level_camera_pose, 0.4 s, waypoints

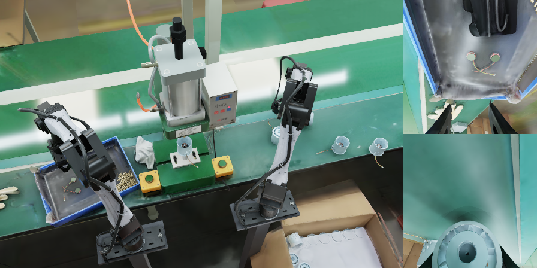R 418 1178 910, 40 91 -12, 20 3 98, 51. L -470 1094 648, -21 97 -14, 53 -1 -85, 42. Camera 1215, 0 82 58, 100 0 0
R605794478540591488520503598051 L383773412479597486553499415042

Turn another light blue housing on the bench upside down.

R605789478546589498545479587010 L383773412479597487553500415042
